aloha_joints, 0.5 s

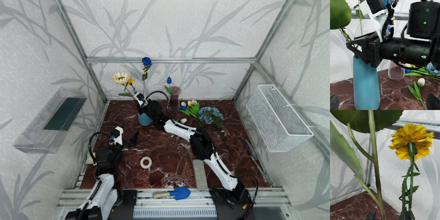R joints 48 145 123 26 4 -10, 499 228 263, 73 69 6, 67 -72 17, 26. L joints 7 48 7 49 33 -4, 290 243 240, 88 -46 11, -46 -89 0, 95. Camera -104 56 882, 64 -1 -77, -1 -100 0
[0.131, 0.839, 0.121, 0.849, 0.585, -0.075, 1.00, 0.842, 2.527, 2.152, 0.450, 0.078, -0.177, 0.27]

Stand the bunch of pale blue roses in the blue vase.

[0.131, 0.839, 0.121, 0.849, 0.585, -0.075, 1.00, 0.840, 2.535, 2.139, 0.457, 0.083, -0.170, 0.27]
